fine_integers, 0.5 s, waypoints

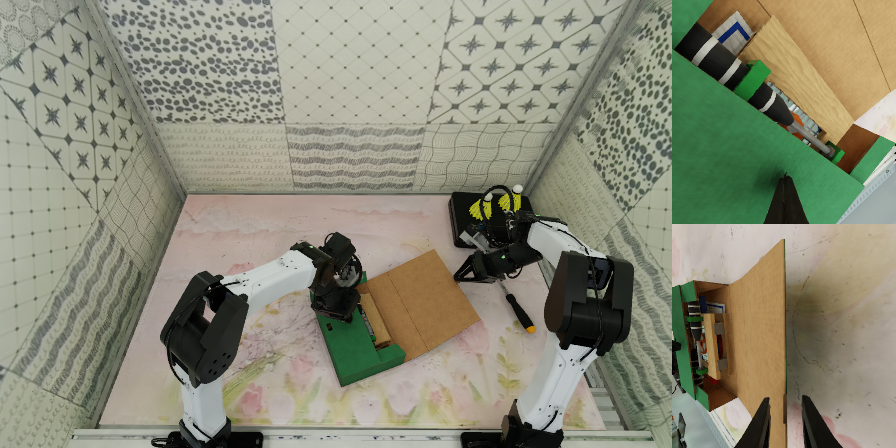R 369 -264 93, 5 67 -74, 27 -73 -63, 23. L 263 24 80, -12 -40 -91, -39 -82 41, 0. Camera -109 49 882, 64 1 -77, 0 -100 0
36869,-26381,9338,-23990,-3064,-1891,2260,26267,2426,7997,26508,-5732,-427,0

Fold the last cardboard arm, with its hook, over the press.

36844,-26376,9303,-23993,-3019,-1877,0,26881,2216,7605,26637,-5830,-97,0
